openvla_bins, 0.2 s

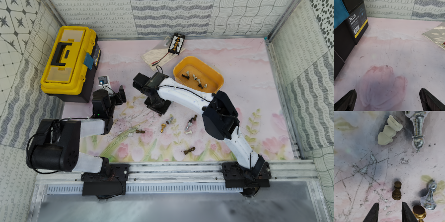R -39 -4 850, -1 36 93, 87 47 -18, 29. L -262 -105 862, -8 -67 74, 100 -10 2, 84. Camera 838, -2 -36 -93

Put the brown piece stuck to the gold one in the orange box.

128 128 128 127 127 128 89 128 128 128 128 128 128 255
